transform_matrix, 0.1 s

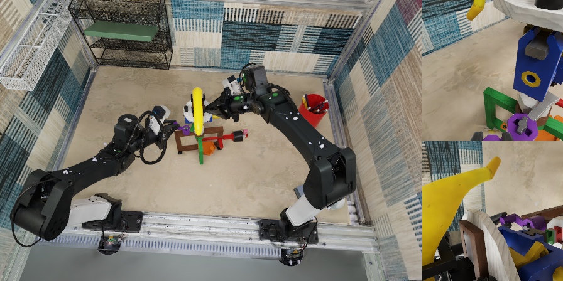R 317 -5 267, 12 87 -48, -4 -48 -87, 1. L 305 113 180, 65 -72 -26, -74 -67 0, 13. Camera -184 -28 946, 49 1 -87, 6 -100 2
right matrix: 0.991 -0.038 0.125 0.317 -0.128 -0.483 0.866 -0.005 0.027 -0.875 -0.484 0.267; gripper: 0.001
left matrix: 0.176 -0.741 0.648 0.305 -0.192 -0.672 -0.715 0.113 0.965 0.001 -0.260 0.180; gripper: 0.013

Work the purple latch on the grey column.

right matrix: 0.991 -0.048 0.124 0.317 -0.131 -0.491 0.861 -0.005 0.020 -0.870 -0.493 0.264; gripper: 0.002
left matrix: 0.174 -0.748 0.641 0.306 -0.186 -0.664 -0.724 0.115 0.967 0.006 -0.254 0.180; gripper: 0.000
